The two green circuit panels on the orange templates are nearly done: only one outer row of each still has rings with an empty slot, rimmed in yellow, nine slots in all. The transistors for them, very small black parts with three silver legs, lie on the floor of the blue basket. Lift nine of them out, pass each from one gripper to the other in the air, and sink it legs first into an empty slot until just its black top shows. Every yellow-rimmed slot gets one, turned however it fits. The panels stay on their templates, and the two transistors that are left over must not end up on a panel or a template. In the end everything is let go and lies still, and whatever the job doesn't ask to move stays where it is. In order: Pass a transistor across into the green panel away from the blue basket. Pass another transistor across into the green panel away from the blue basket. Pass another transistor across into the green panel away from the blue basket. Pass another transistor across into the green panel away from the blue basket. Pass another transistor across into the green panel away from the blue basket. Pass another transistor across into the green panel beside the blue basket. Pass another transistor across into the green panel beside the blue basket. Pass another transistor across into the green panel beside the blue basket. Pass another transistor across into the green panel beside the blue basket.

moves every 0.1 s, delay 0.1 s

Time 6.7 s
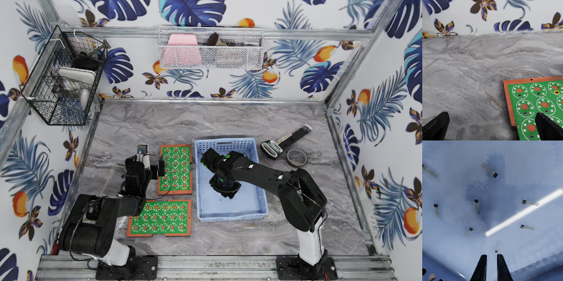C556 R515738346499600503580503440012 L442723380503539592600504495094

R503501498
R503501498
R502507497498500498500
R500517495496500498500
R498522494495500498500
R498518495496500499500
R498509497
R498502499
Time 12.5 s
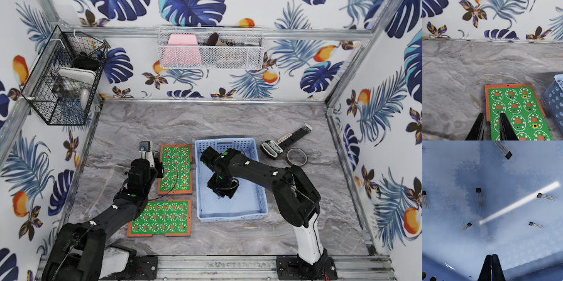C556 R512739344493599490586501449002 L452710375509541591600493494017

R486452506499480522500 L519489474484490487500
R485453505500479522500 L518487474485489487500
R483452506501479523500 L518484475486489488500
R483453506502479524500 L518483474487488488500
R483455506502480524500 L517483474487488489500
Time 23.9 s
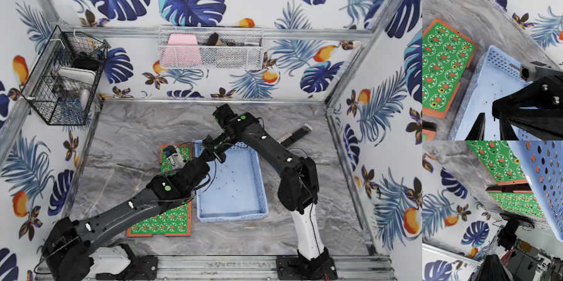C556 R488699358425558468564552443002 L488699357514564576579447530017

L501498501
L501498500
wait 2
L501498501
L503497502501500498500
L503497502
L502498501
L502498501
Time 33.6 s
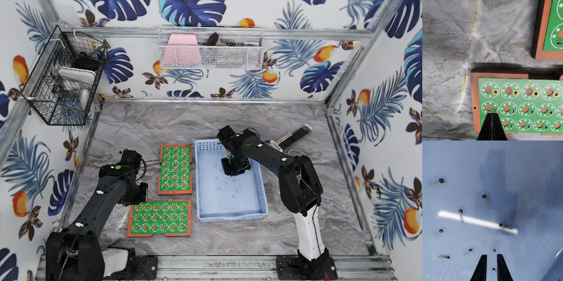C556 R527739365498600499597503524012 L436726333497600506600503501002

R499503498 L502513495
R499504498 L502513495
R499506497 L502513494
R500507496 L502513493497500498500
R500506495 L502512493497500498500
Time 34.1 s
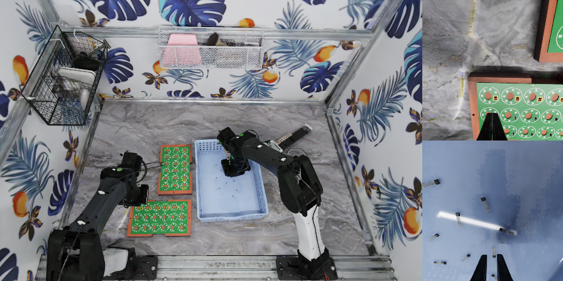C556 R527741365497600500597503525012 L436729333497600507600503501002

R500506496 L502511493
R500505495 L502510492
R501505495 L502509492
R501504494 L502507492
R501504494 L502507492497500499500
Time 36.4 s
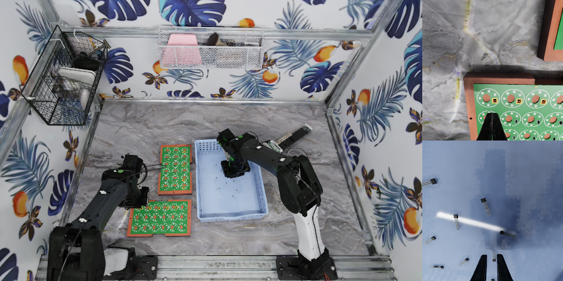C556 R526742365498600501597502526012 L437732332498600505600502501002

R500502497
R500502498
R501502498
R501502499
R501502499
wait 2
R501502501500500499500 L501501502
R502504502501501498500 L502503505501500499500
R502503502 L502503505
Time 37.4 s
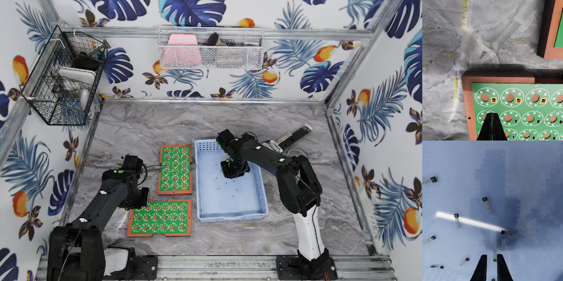C556 R527742365499600501596501526012 L437732331499600504600501501002

R501503502 L501506503499500499500
R501503501 L501508500497500500500
R501503500 L500508500496500500500
R501504499499500499500 L500507500497500500500
R500504499 L500506500497500500500
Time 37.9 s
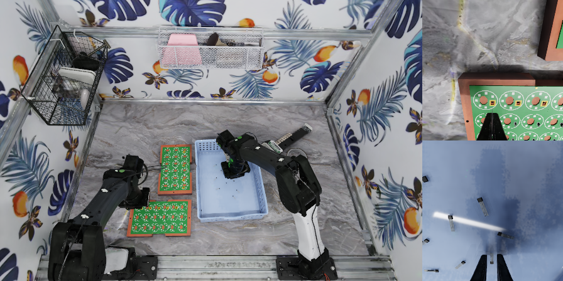C556 R527743365500600501596500526012 L437734331500600502600500500002

R500503500 L500506500
L500506500497499501500
R499500502 L500505500
R499500502 L500504501
R499500502 L500502502
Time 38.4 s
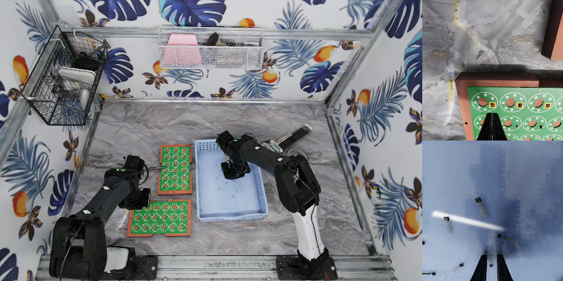C556 R527744364501600500596499526012 L437735331499600499600501500002

R499500502 L500501502
R499500502 L500501502
L500501502
L500501502
L500501502
L500501503
L500501503
L500500503
L500500502
R499498501 L500500502
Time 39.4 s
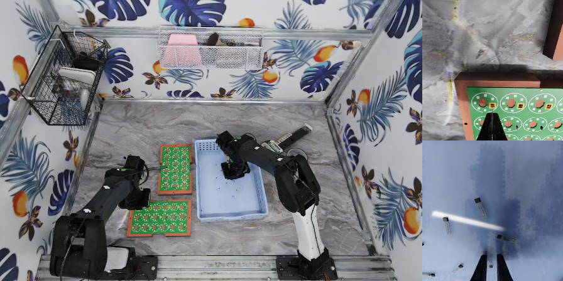C556 R527744365501600501596499526012 L437736331499600499600501501002

L501500503
L501500503
R499499501 L500500503
R499499501 L500500502
R499499501 L500500502
L500500502
L500500503
L500500502
L501500502
L501500502
L500500503
L500500503
L500500503
L500500502
L500500502
L500500502
L501500502
L501500503
L500500502
L500500502
L500500502
L500500502
L500500502
L500500502
L500500502
L500500502
L500500502
L500500502
L500499502
L500499502
L500498502
L500498502
R499500501 L500501501499500500500
R499501501 L500504500498500500500
R499502501 L500504500
R500504499 L500502501
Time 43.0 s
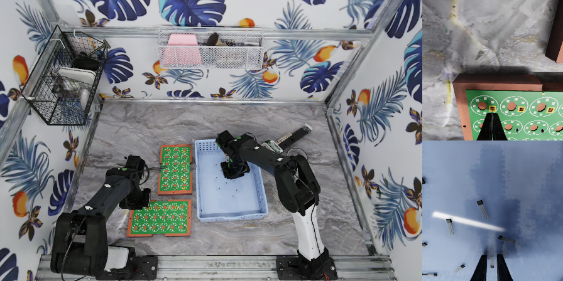C556 R527744365500600501596499526012 L437737331499600497600501502002

R501505498 L500501500
R501505498498500499500 L500501500499501500500
R502505498
R502505498
R502506498
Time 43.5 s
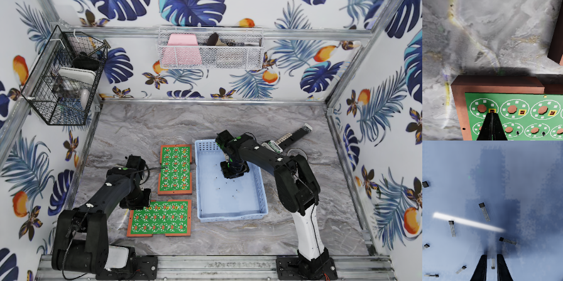C556 R527744366500600502596500526012 L437738331499600496600501502002

R502506498
R502506497
R502505497
R502505497
R502505498
R502505497
R502505497
R502505498
R502505498
R502505497
R502505497
R502505498
R502505498
R502505498
R502505497
R502505498
R502505498
R502504498
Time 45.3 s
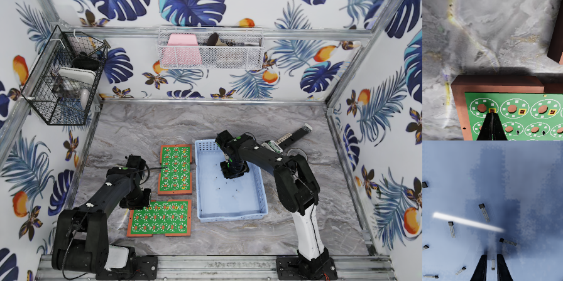C556 R527744365500600501596499526012 L437738331499600496600501501002

R502504498
R502504498
R502504498
R502504498
R502504498
R502505498
R502504498
R501503498
R501503498
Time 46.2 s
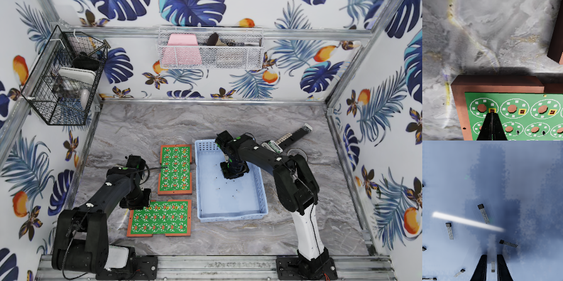C556 R527745365501600501596499527012 L437738331499600496600501501002

R501503498
R501503498
R501503498
R501503498
R501503498
R502503498
R502503498
R502503498
R502503497
R502503497
R502503497
R502503497
R502503497
R502503497
R500493500501501501500
R499483502503500503500
R499482502504500503500
R499481502504500503500
R499484502503501502500
R499487502503501502500
R499488502
R499491502502500501500
R499493501501500501500
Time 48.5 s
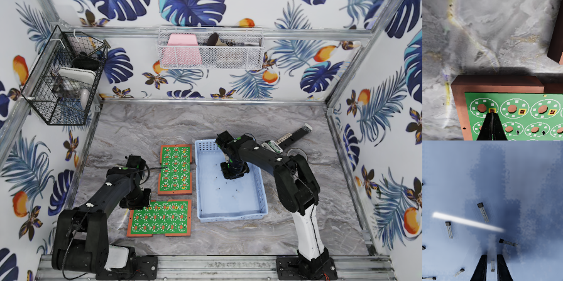C556 R527745365500600501596499527012 L437738331499600496600501501002

R500494501
R500495501
R500497500500500500500
R500497501
R500497500
R500497501
R500497501
R500497501
R500497501
R500497500
R500497500
R500497501
R500497501
R500497500
R500497501
R500497500
R500497500
R500497501
R500497501
R500497500
R500497500
R500497501
R500497500
R500497500
R500497501
R500497500
R500497500
R500497501
R500498500
R500499500
R501500500499500499500
R501502499
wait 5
R501501500500500500495 L500502500501500500500
R500500499500500500495 L500503500502500500500
R500500499500500501495 L500505500
R498500499500500501495 L499506499
R498500499 L499506498
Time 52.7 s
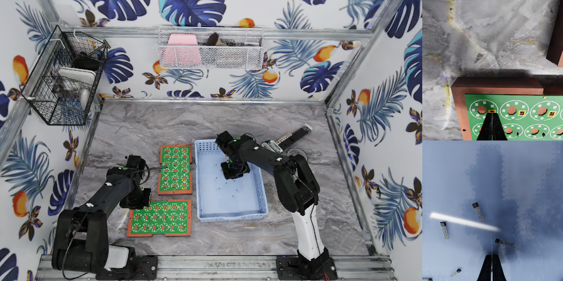C556 R528745365502600502596497526002 L437738331499600497600501501002

R498500499 L499505497
R497500499 L500505497
R498500499 L500504497
R498500499500500502506 L500504497
R497500499 L499504497
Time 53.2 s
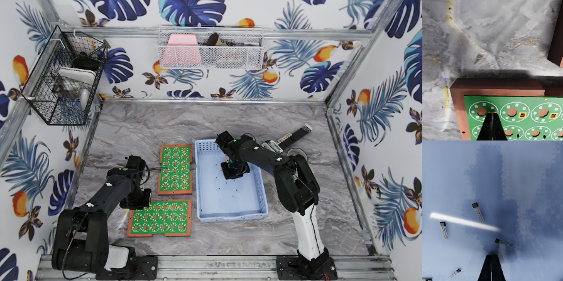C556 R528745365502600502596497526002 L437738331499600497600501501002

R497500499 L499504497
R498500499 L499504497
R498500499 L500504497
R498500499 L500504497
R498500499 L500503498
R498500499 L499502498
R497500499 L499502497
R498500499 L499502497
R498500498 L500502497
R499500498 L500502497
R499500498 L500502497
R499500498 L499502497
R499500498 L499502497
R499500498 L499501498
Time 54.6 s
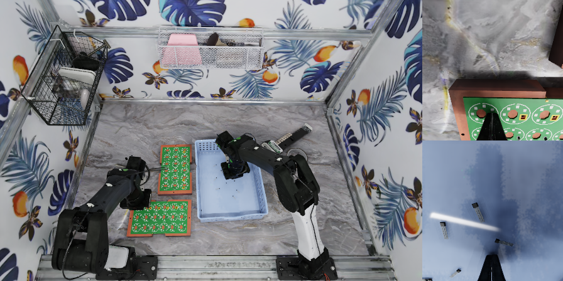C556 R528745365502600502596497526002 L437739331499600498600501501002

R499500498 L500501498
R498500498 L500501498
R499500498 L500501498
R499500498 L499501498
R499500498 L499501498
R499500498 L499501498
R499500498
R499490498 L500500498500500500515
R499479498 L500500498500500500515
R496469498498503505500 L500488498500500500510
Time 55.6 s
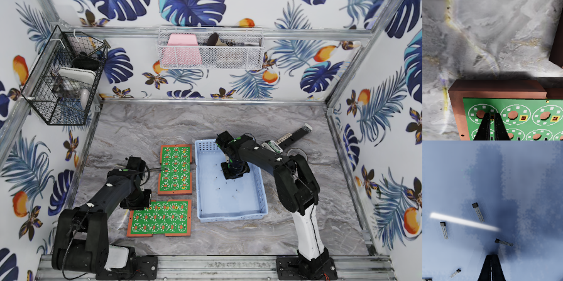C556 R528745365502600501596498526002 L437739331499600498600501501015

R493460499497506509500 L500476498
R486454501496510513500 L505461500504497499500
R481451500495512516500 L510452503508494498500
R480451500495514517500 L519454503512491497500
R479453498494514517500 L526459501513488496500
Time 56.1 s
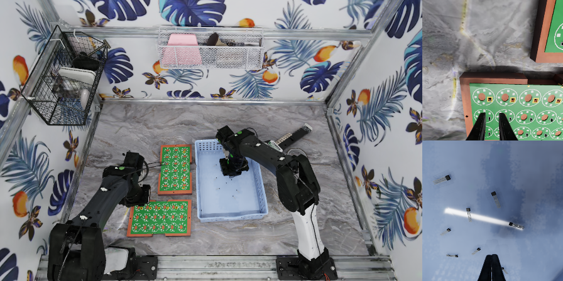C556 R522737364490599493598511518002 L440726334501600508600499503015

R483459497496512514500 L522472500510489496500
R482459498495512514500 L523474504511486495500
R480458498495512515500 L524472508513485495500
R483459501497511514500 L522474509513487496500
R482460501496511514500 L523470513516485494500
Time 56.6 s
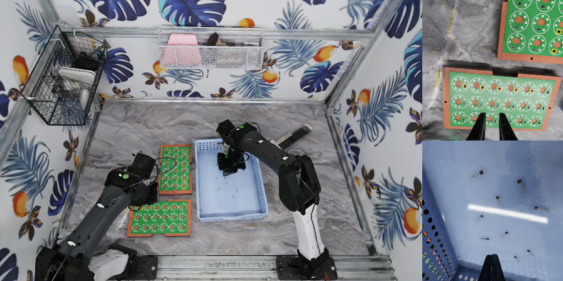C556 R515730362475596486597525503002 L452717333506597522599491512015

R481459499494511514500 L524469516517483494500
R482460501496510513500 L522473515516486494500
R481461500494510514500 L524470518518485493500
R480464498492511514500 L525468519519484492500
R483466499493510512500 L523470519518486493500
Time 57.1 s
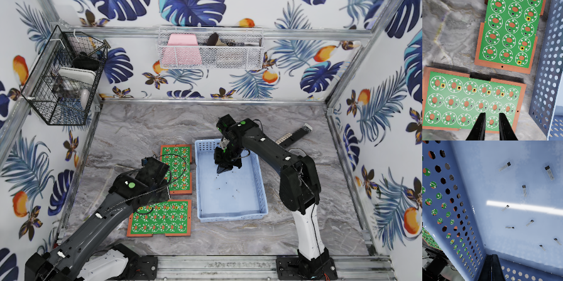C556 R508722361461590481592537489002 L462710335509592537596482521015

R481466499492510512500 L526467521519485491500
R480467498491510513500 L527466522520484490500
R482471499492509511500 L524469520518486491500
R480472498490509512500 L526468522519485489500
R478471498489509513500 L528468523520485488500
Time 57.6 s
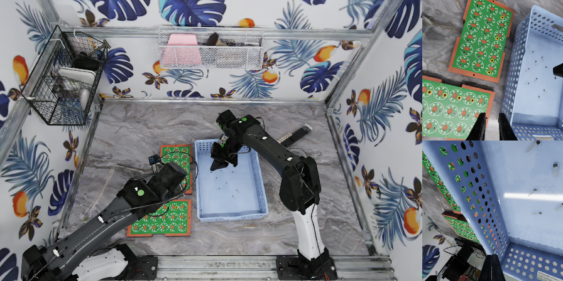C556 R502714360449583477585546474002 L472701339512583554591469527015

R480473499491508511500 L526471521518487489500
R480473498491507511500 L525471522516488490500
R480473499491507511500 L522472523514489492500
R481473499491507511500 L523473521513491493500
R484476499494505509500 L518478517511493494500
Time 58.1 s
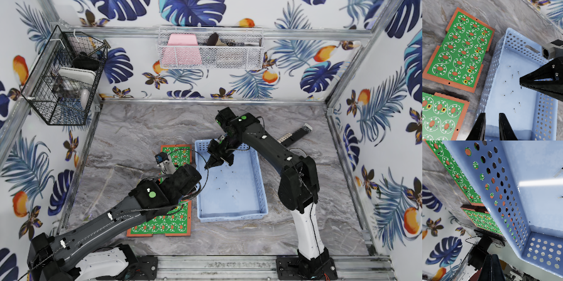C556 R496709359439574472577549459002 L483695344514574566585457530015

R483477500494505510500 L511485516508494495500
R482476501494504511500 L507490516506495497500
R482476500494504511500 L507492517505496498500
R483477500495504510500 L506493516505497498500
R486480500497503509500 L504491514505497498500
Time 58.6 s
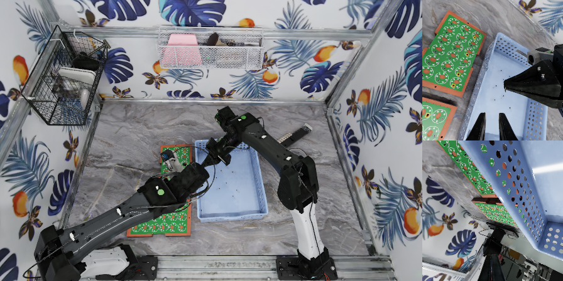C556 R493705358432566469571549449002 L487695347514572568584455530015

R487481500497502509500 L502492514505497498500
R487481499496502509500 L502495515505497498500
R489482498496502508500 L502496514504498499500
R490484498497501507500 L501497513504498499500
R491485498499500505500 L501499511503499500500
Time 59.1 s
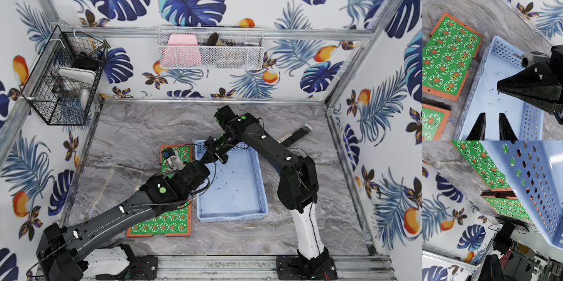C556 R490703359427560468566550444002 L487694349514570570582452531015

R492486498500500505500 L501499509503499500500
R493487499501500504500 L501500507
R494487499502499504500 L500500506
R495488499502499504500 L500500506
R495488499502499504500 L500501506
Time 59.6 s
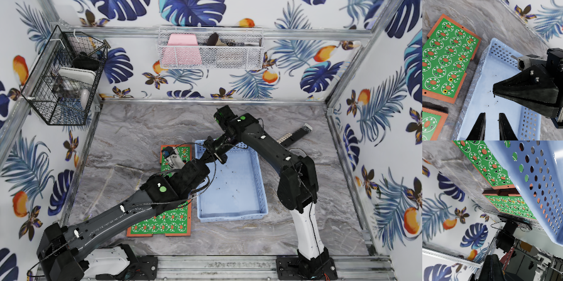C556 R489702358426559467565549442002 L488694350515569571582451530015

R495488499502499504500 L500501506
R495488499502499504500 L499501506
R495488499502499504500 L499501505
R495488499502499504500 L499501505
R495489499502499503500 L499501505
R496490500502499503500 L499501505
R498491501502500502500 L499501505
R499492502502500502500 L499501505
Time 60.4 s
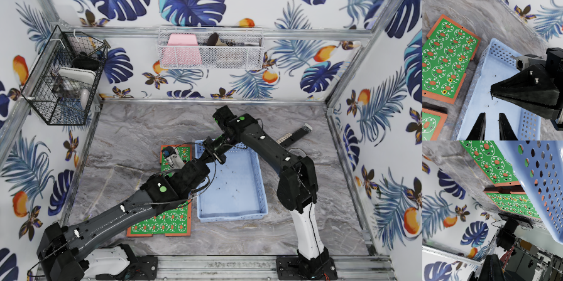C556 R488701358425557466565550443002 L488694351515569571582451530015

R499492502 L499500504
R499492502 L499499502
R500492502
R500492502 L499499501
R500493502
R499492502
R500493502 L499499501
R500493502
R500493502
R499493502
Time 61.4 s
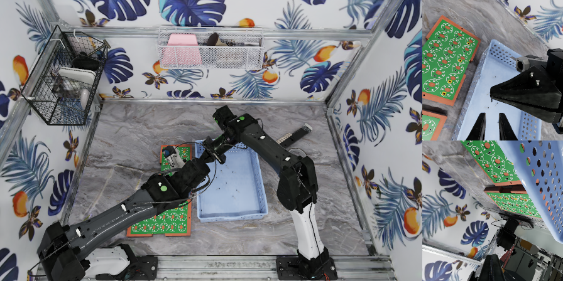C556 R488701358425557466564551443002 L488694351514568572582451530015

R500493502
R500493502
R500493502
R500493502
R500496501 L501505502501500499500
R500499500500500500500 L502510503501500498500
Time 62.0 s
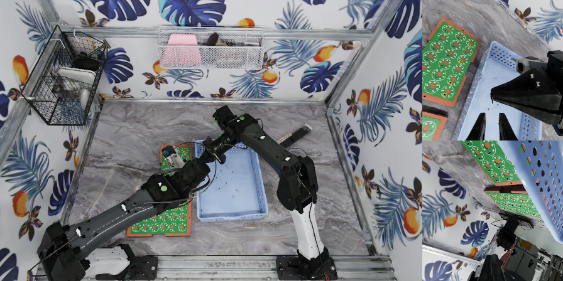C556 R488701358425557466564551443002 L487694352514568572582451530015

R500500500 L502511503
L502508505503499497500
L503504508504498495500
L502503509504498495500
L502500510504498494500
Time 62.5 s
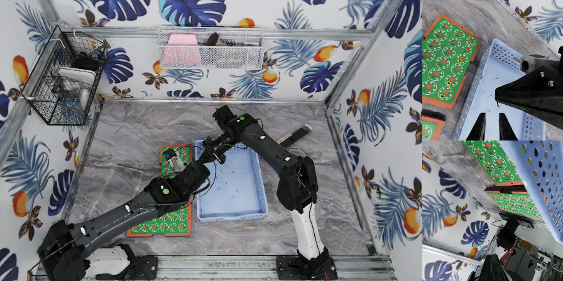C556 R488701358425557467564551443002 L488699353515566574581449530015

L502500510505498494500
L502500508504498495500
L502499507504499495500
L502497506503499496500
L501497504502499497500
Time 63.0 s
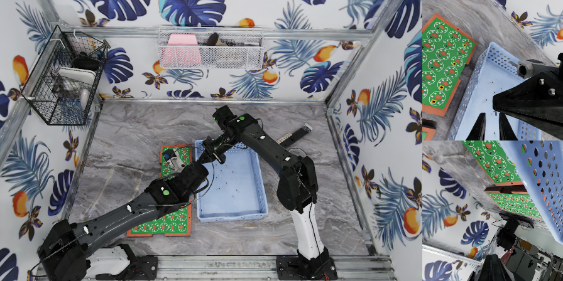C556 R488701358425557467564551443002 L489700355516562577577444529015

L501497503
L500498502
L499498501
L499499501
hold
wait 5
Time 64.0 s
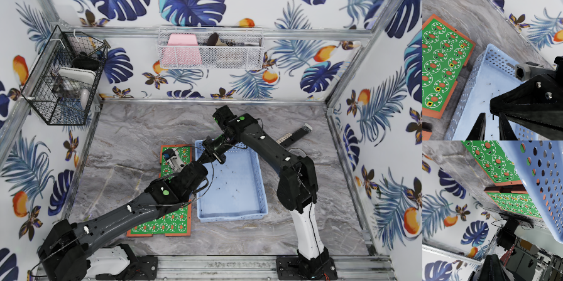C556 R488701358425557466564551443002 L489699356517561577577443529015

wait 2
L501500500500500500495
L502500501500500500495
L501500501500500500494
L501500501500500500495
L501500501500500500495
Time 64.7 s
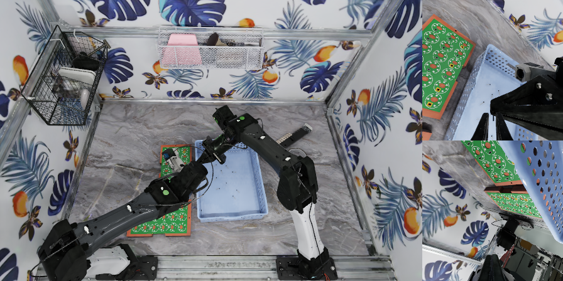C556 R488701358425557466564551443002 L489699356517561577577442529005

L501500501500500500495
hold
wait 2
R500500500500500500528 L501501500500500500506
R500500500500500500528
R500500500500500500517
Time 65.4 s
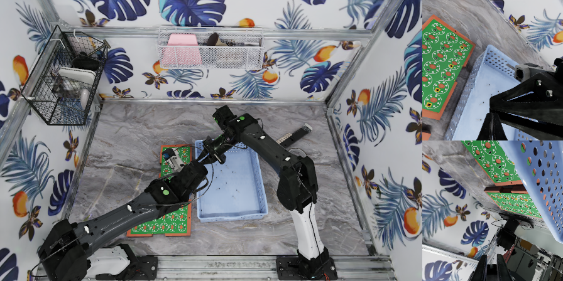C556 R488701358425557466564551443028 L489700356517561577577443529002

hold
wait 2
R504497502500500500495 L500495495
R509493504500500500495 L498492490
R517497502504498499492 L489493487496502503500
R524503499508495497492 L480495486493504506500
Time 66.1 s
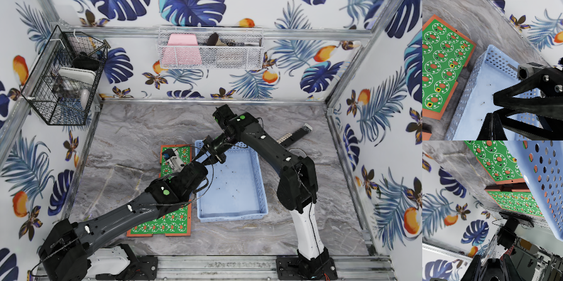C556 R488699358425557466564551443024 L488699356516561577577443529002

R529511497514492494492 L475499485490506508500
R532514494519490491493 L474502484488508509500
R532513491523488490495 L476506483486509510500
R532509490526487490500 L478508481485511510500
R532508492527485490500 L479509480485512510500
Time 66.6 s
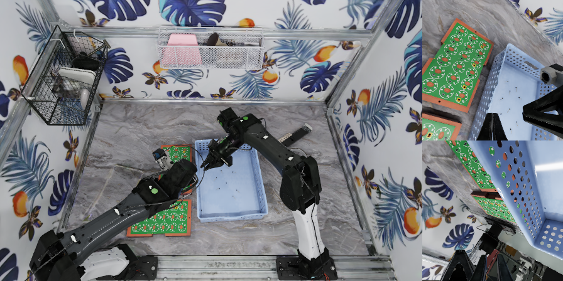C556 R497706355434567467574554460012 L477701352511572568583456533002

R531510493527484490500 L478509479485512509500
R530514494526483489500 L479509479485513509500
R530516493525483488500 L479509480484513508500
R527515493525482488500 L481510480484513508500
R526514494525481489500 L481510479485514507500
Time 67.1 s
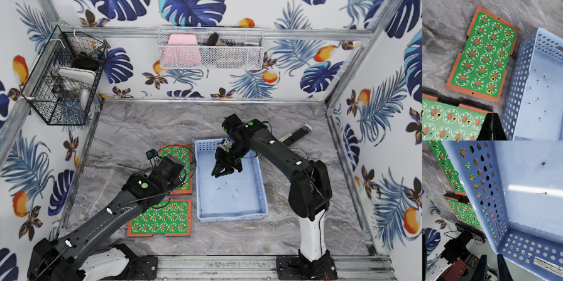C556 R507713351448581473586550487012 L467707347507584553591472532002

R525514495524480489500 L482511479485514506500
R526514496524480488500 L481511479484514506500
R525515496523479487500 L482512478484514506500
R525515496522479487500 L482513478484515506500
R525515497521479487500 L483515479483515505500
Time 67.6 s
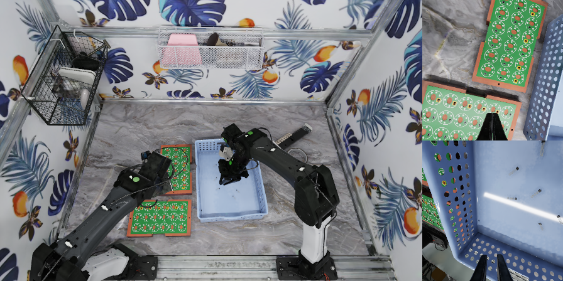C556 R514720347464591480591539515012 L458711342504592539595485526002

R526515497520479487500 L483517479483514505500
R525515498520478486500 L484519478482515504500
R524515498519478486500 L485520478482515504500
R523516499518478486500 L485522478482515504500
R523516499517478485500 L485524477481515503500
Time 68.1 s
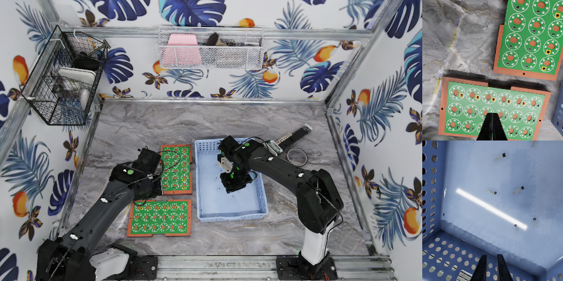C556 R521728342483598488587521544012 L450717338501597523599495516002

R521517501515481487500 L488525478483513502500
R518515502513484490500 L491524480484512501500
R515510504511489493500 L496519483488510500500
R511507507510493496500 L500516487491507499500
R507506507508496498500 L502514490495504498500
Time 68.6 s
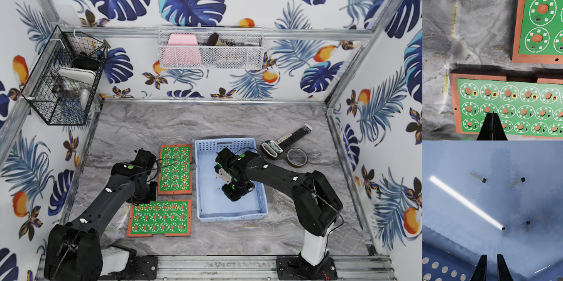C556 R527737340496600495578506562012 L444726334497600506600502503002

R506506506507498498500 L503513492496503498500
R506506505506498498500 L503512493497502498500
R506504504505499498500 L504508494497501497500
R506506503504499498500 L504508494497501497500
R506507502504499498500 L503509494497501497500
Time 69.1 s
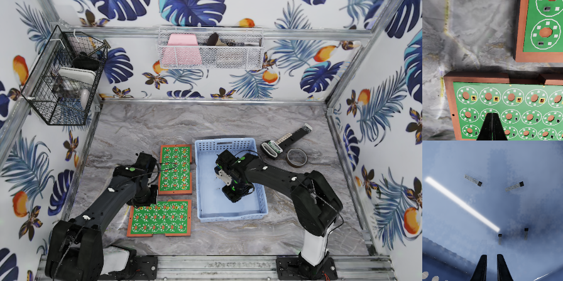C556 R527739341496600498577505563012 L444730333497600506600502502002

R507508501504499497500 L503509493496501498500
R508508501503499497500 L503508492496501498500
R507507502503499497500 L503506493497501498500
R507506502503499497500 L503505493497501498500
R508506501503499497500 L503503492496501498500
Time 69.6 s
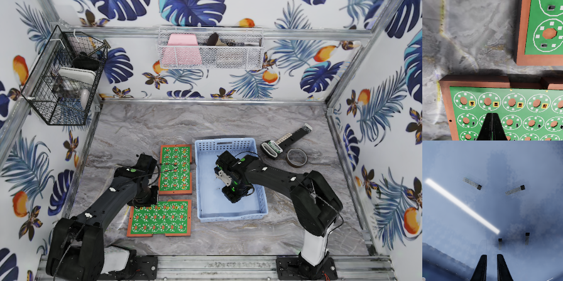C556 R526740342495600499577505563012 L444732333498600506600502502002

R509505500502499496500 L503502493496501498500
R509505500502499496500 L503502492496501498500
R508504500502499496500 L503502492496501498500
R508504500502499496500 L503501492497501498500
R508504500502499496500 L503501492496501498500
R508504500502499496500 L503501492496501498500
R508504500502499496500 L503501492496501498500
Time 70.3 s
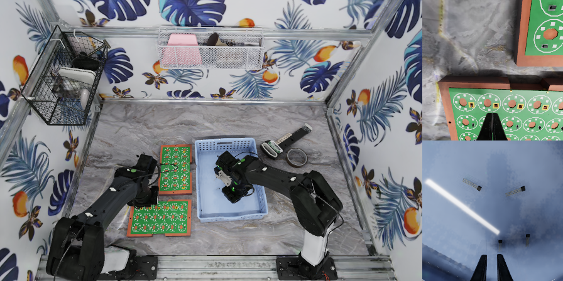C556 R527741342495600499577504563012 L444733333498600506600502502002

R507504500502499497500 L503501492496501498500
R505502500 L503501492496501498500
R502500501 L503501493497501498500
R501499502 L502501494497500499500
L501501495
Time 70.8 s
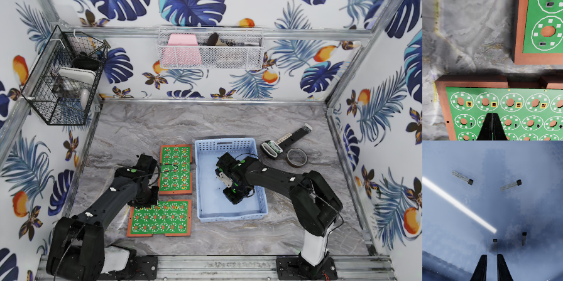C556 R529742342498600500577501564012 L445733333499600505600501501002

L500501496
L500500496
L500500497
L500500497
L500500497
R500498501 L501500497
R500498501 L500500497
R500498500 L500500497
R500498500 L501500497
R500498500 L501500497
R500498501 L500500497
R499497501 L500500497
R499500503 L502502497498500499500
R499502505502500500500 L503504498498500498500
R499503504 L503505497497500498500
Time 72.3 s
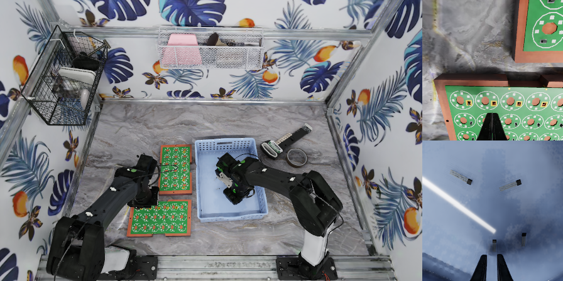C556 R529742342498600501576501564012 L445733332499600503600501501002

R500504503500500499500 L502506497497500499500
R501505501 L501505497497500500500
R501506500 L500505497
R501506500 L500503497
R501505500 L500502498
